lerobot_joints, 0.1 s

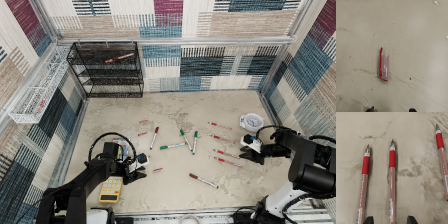R joints -26 96 51 -49 -48 -97, 280 -304 63, 27 69 -67, 93 -37 0, 32. L joints -4 73 28 -28 45 64, 206 173 57, 14 -71 -69, -97 -24 5, 32. Camera -113 56 880, 63 -1 -78, -3 -100 -1
{"right_j1.pos": -25.5, "right_j2.pos": 95.9, "right_j3.pos": 51.1, "right_j4.pos": -49.1, "right_j5.pos": -48.3, "right_j6.pos": -96.7, "right_grip.pos": 34, "left_j1.pos": -3.7, "left_j2.pos": 72.7, "left_j3.pos": 28.0, "left_j4.pos": -28.0, "left_j5.pos": 44.7, "left_j6.pos": 63.9, "left_grip.pos": 34}

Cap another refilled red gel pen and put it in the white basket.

{"right_j1.pos": -25.5, "right_j2.pos": 95.9, "right_j3.pos": 51.1, "right_j4.pos": -49.1, "right_j5.pos": -48.3, "right_j6.pos": -96.7, "right_grip.pos": 34, "left_j1.pos": -3.7, "left_j2.pos": 72.1, "left_j3.pos": 28.7, "left_j4.pos": -27.2, "left_j5.pos": 45.1, "left_j6.pos": 64.4, "left_grip.pos": 35}
